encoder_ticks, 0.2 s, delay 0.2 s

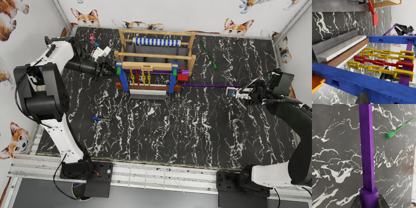R joints -7 89 46 -7 -23 -100, 387 -309 84, 65 28 -71, 73 3 68, 17. L joints 9 117 88 -74 62 22, 373 226 143, 7 -88 -47, -9 -48 88, 0. Camera -33 35 801, 40 3 -92, 8 -100 1
1969,3062,2566,1973,1782,908,17,2155,3382,3052,1205,2757,2301,0

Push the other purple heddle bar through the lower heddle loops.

1995,3037,2552,1997,1801,935,0,2155,3382,3052,1205,2757,2301,0
